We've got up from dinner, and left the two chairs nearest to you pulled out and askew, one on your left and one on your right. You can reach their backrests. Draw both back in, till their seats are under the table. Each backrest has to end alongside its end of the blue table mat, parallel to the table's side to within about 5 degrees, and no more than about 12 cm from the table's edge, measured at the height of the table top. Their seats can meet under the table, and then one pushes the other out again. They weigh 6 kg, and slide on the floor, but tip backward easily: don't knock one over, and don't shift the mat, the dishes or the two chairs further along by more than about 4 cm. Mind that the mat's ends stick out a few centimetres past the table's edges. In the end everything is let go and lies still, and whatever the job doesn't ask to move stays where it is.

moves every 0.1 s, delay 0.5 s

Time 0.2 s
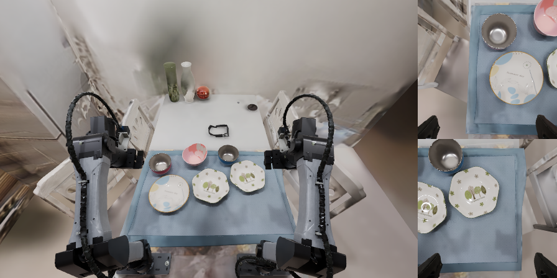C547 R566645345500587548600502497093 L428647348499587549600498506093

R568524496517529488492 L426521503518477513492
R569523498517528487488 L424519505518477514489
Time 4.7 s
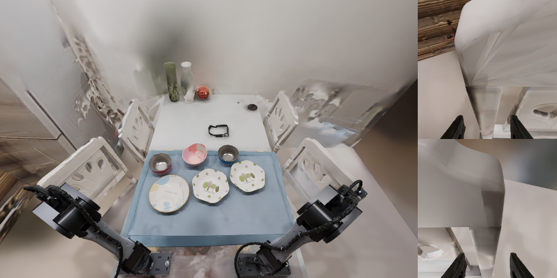C547 R660704331583548528531502405045 L322705338420548536539496592045

R496500497 L498499500
R494498496500495501525 L500497499501504500525
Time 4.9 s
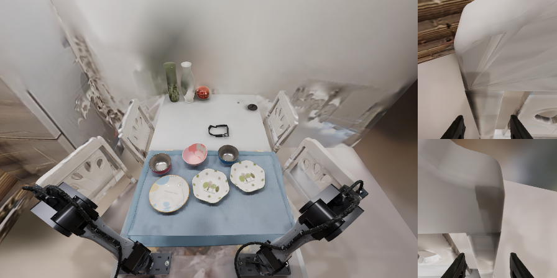C547 R662704331583548528531502405045 L319706340420546537540496592045

R492496496501490501525 L502494499502508500525
R492492496503481501537 L503490501503518500537
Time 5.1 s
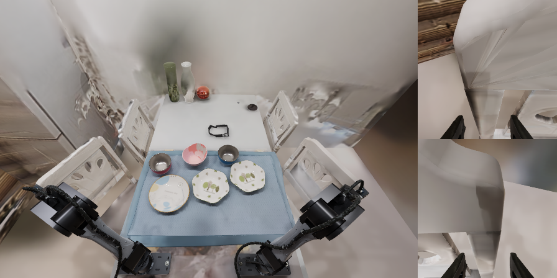C547 R662704332583548529531502405045 L320706339420547537540496592045

R492486500505472500525 L506486505505526500524
R495483505506463500513 L504482505506532500512
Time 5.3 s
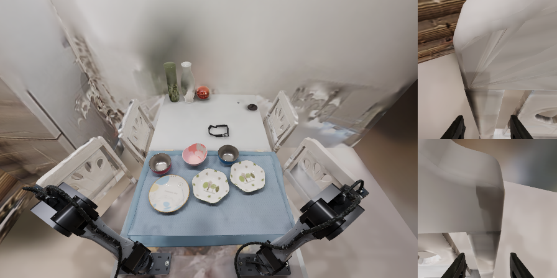C547 R662704332583548529531502405045 L320706339420547537540496592045

R494483509507457500500 L502479506507537500500
R495483516508453500500 L500476513508540500500
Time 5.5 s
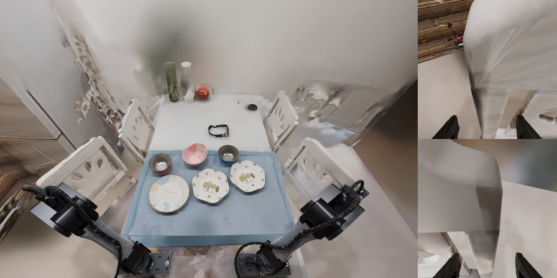C547 R662705331583548529532502405062 L319706338420547537539496592063

R496484520508450500500 L503482517508543499500
R493494523508449502500 L508495519507544496500
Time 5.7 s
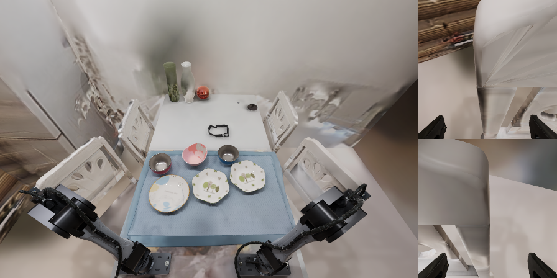C547 R662704329580549535538504407086 L319706337423547543546494589087

R487503523507448504500 L513502518506544493500
R482506521507452506500 L515503517506542493500
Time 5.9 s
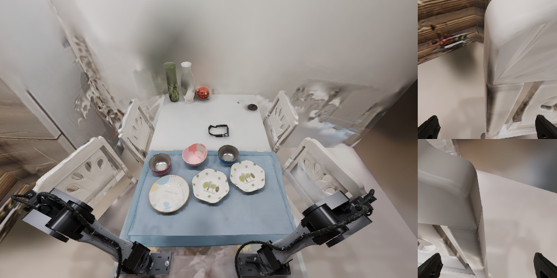C547 R664703327575548547550507413093 L319705336429546553556491583092

R479505519508455506500 L517501516507540493500
R476505515508461507500 L520501513507536493500
